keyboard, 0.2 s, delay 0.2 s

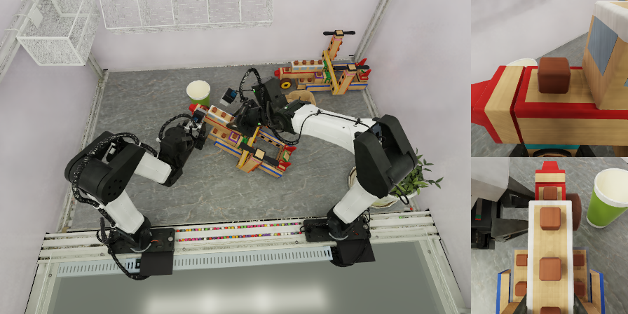R -26 684 492, -73 62 30, 38 0 93, 31. L -137 725 527, 30 21 93, 88 31 -35, 31. Camera 844, -2 88 47, 100 2 0

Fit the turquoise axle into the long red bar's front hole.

R> d1 f4 s1 l1 x31 L> d2 r4 w1 i1 x31
